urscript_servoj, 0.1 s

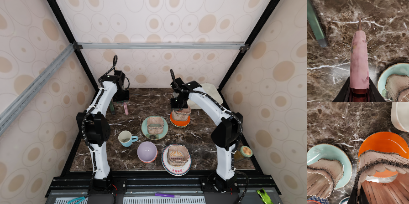R joints 29 121 119 -75 -2 25, 401 -88 160, 17 13 -98, 7 -99 -12, 4. L joints -6 121 120 -75 0 -15, 456 252 173, 25 -4 -97, 14 -99 8, 23. Camera -57 66 794, 64 -2 -77, -1 -100 1
servoj([0.5038, 2.1091, 2.0742, -1.3168, -0.0323, 0.4285]) # right
rq_move(245) # right
servoj([-0.1091, 2.1033, 2.0961, -1.3157, 0.0029, -0.2673]) # left
rq_move(191) # left

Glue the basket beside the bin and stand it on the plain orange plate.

servoj([0.4968, 2.1441, 2.0742, -1.2957, 0.0171, 0.4107]) # right
rq_move(255) # right
servoj([-0.0257, 2.3520, 2.4035, -1.4125, -0.0445, -0.1415]) # left
rq_move(255) # left
